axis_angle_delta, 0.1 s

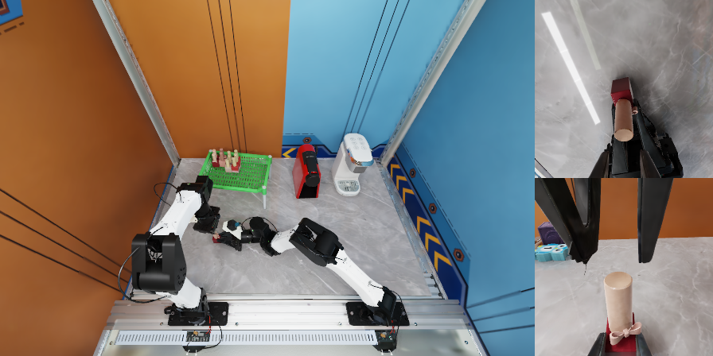R 270 267 29, 1 99 -11, 100 -1 -2, 22. L 270 281 107, -1 -8 -100, 97 -24 1, 24. Camera -124 66 892, 64 0 -77, 0 -100 -1

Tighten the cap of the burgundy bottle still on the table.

right position: 0.0 0.0 0.0; rotation: -0.99 -0.11 0.09 0.1; gripper: 0.0
left position: 0.1 0.1 -0.4; rotation: 1.00 -0.01 0.02 2.9; gripper: 2.9
